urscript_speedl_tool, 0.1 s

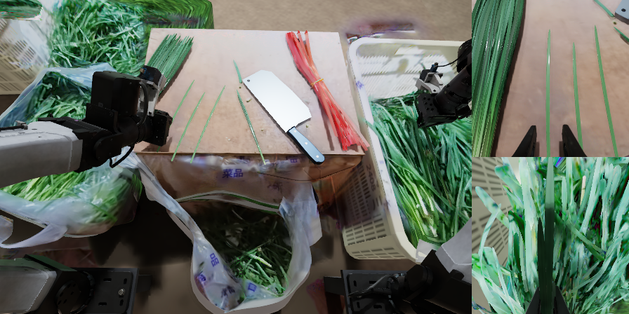R 506 582 360, 4 100 -3, 100 -4 -2, 12. L -170 508 325, 21 74 64, 95 0 -32, 28. Camera 561, 0 91 41, 100 0 0

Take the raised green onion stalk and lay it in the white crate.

speedl(in_tool([0.000, 0.004, 0.035, 0.01, -0.05, 0.00]), a=5) # right
rq_move(226) # right
speedl(in_tool([-0.010, -0.002, 0.018, 0.00, 0.00, 0.00]), a=5) # left
rq_move(179) # left
